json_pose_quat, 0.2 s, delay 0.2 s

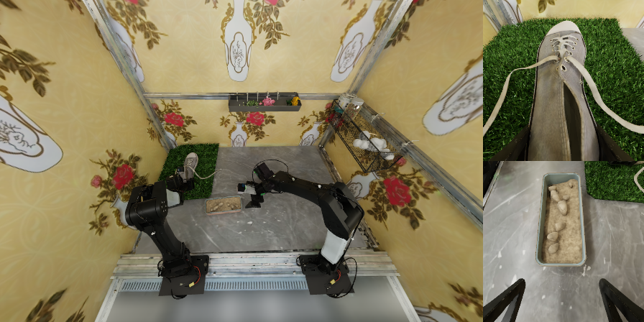R 281 30 82, -8 66 -75, 99 11 -1, 91. L 444 397 23, 85 4 -52, 4 -100 -1, 69. Camera -51 52 789, 64 0 -77, -1 -100 -1
{"right": {"position": [0.281, 0.030, 0.082], "rotation": [0.266, -0.627, -0.695, -0.232], "gripper": 0.091}, "left": {"position": [0.444, 0.397, 0.023], "rotation": [0.012, -0.871, -0.014, -0.491], "gripper": 0.069}}

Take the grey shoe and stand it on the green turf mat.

{"right": {"gripper": 0.092}, "left": {"position": [0.442, 0.394, 0.018], "rotation": [0.004, -0.875, -0.009, -0.483], "gripper": 0.028}}
